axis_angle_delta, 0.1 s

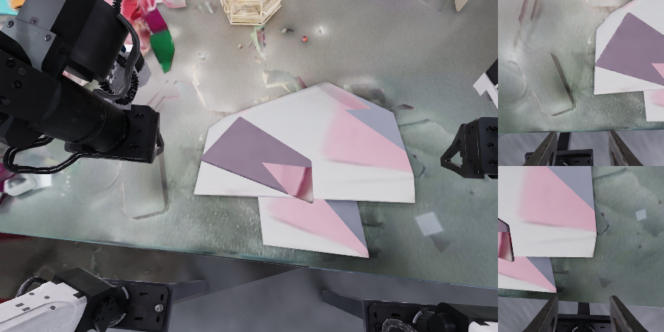R 240 -274 194, 22 3 -97, 1 -100 -3, 47. L 240 200 202, 25 -3 -97, -6 -100 1, 48. Camera 71 9 556, 37 7 -93, 7 -100 -5

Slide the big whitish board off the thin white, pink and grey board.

right position: -0.6 0.7 -1.5; rotation: -0.36 0.58 -0.73 1.4; gripper: 3.6
left position: -0.6 -1.7 -2.2; rotation: 0.20 0.59 0.78 3.6; gripper: 3.6
